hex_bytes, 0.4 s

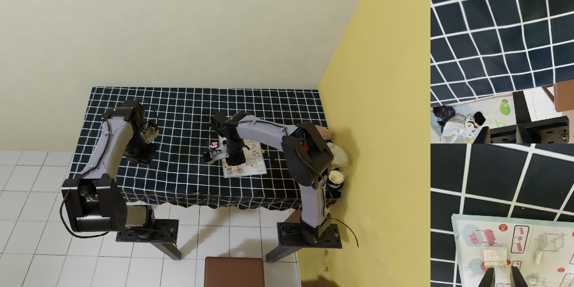R 62 840 432, 1 100 0, -19 0 98, 16. L -250 742 382, 0 100 -1, 96 0 -28, 26. Camera 879, -1 85 52, 100 1 0

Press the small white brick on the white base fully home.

8018037FB800800800D16800800800800800800B71
